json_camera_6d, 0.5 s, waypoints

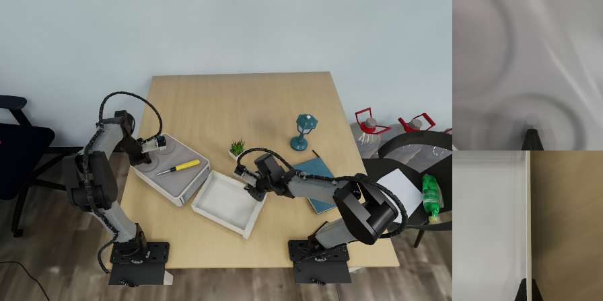R 81 145 967, -52 23 82, 45 -74 49, 3. L -309 43 991, 26 47 84, 35 77 -54, 0. Camera 930, -3 -56 -83
{"right": {"position": [0.081, 0.145, 0.967], "rotation": [-0.729, -0.626, -0.278, 0.451, -0.744, 0.494], "gripper": 0.003}, "left": {"position": [-0.309, 0.043, 0.991], "rotation": [0.899, -0.437, -0.029, 0.354, 0.766, -0.537], "gripper": 0.000}}

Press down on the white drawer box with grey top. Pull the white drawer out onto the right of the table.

{"right": {"position": [0.097, 0.102, 0.906], "rotation": [-0.672, -0.690, -0.268, 0.536, -0.703, 0.468], "gripper": 0.000}, "left": {"position": [-0.308, 0.048, 0.996], "rotation": [0.902, -0.432, -0.024, 0.354, 0.768, -0.534], "gripper": 0.000}}
